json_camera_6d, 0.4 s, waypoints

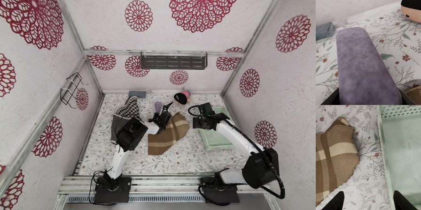R 274 126 862, 0 21 98, 100 6 -1, 69. L 20 81 1033, -2 -35 94, 96 27 12, 65. Camera 902, 2 -64 -77
{"right": {"position": [0.274, 0.126, 0.862], "rotation": [0.057, -0.975, 0.213, 0.998, 0.057, -0.010], "gripper": 0.069}, "left": {"position": [0.020, 0.081, 1.033], "rotation": [0.292, -0.899, -0.327, 0.956, 0.266, 0.124], "gripper": 0.065}}

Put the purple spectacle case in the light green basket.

{"right": {"position": [0.218, 0.105, 0.882], "rotation": [0.254, -0.897, 0.362, 0.961, 0.275, 0.007], "gripper": 0.075}, "left": {"position": [0.046, 0.095, 0.975], "rotation": [0.409, -0.800, -0.439, 0.887, 0.462, -0.016], "gripper": 0.025}}
